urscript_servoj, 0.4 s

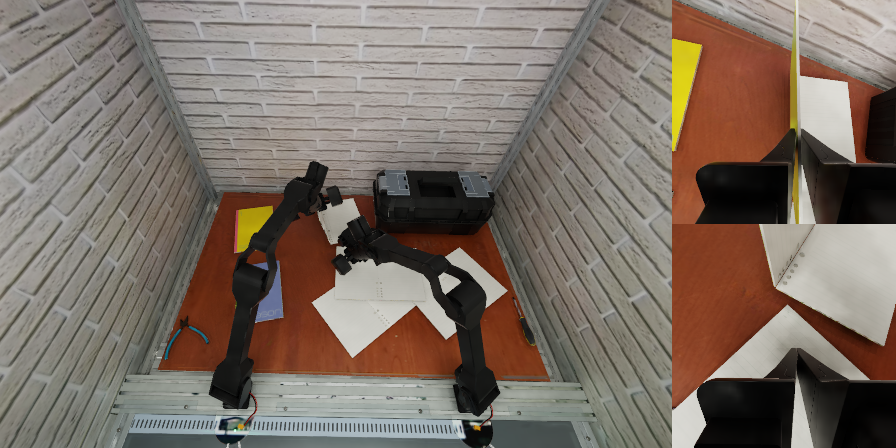R joints 36 122 86 -19 2 -8, 433 0 47, 48 30 -82, 66 -74 12, 0. L joints -21 131 127 -52 -8 -38, 545 123 155, 56 -6 -83, 26 -94 24, 2. Camera -122 52 890, 63 0 -78, 1 -100 1
servoj([0.6303, 2.1283, 1.5027, -0.3395, 0.0419, -0.1482]) # right
rq_move(255) # right
servoj([-0.3647, 2.2917, 2.2116, -0.9089, -0.1441, -0.6562]) # left
rq_move(250) # left

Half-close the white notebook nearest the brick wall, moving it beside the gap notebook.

servoj([0.6337, 2.1097, 1.4884, -0.3382, 0.0441, -0.1438]) # right
servoj([-0.3647, 2.2948, 2.2256, -0.9215, -0.1441, -0.6562]) # left
rq_move(255) # left
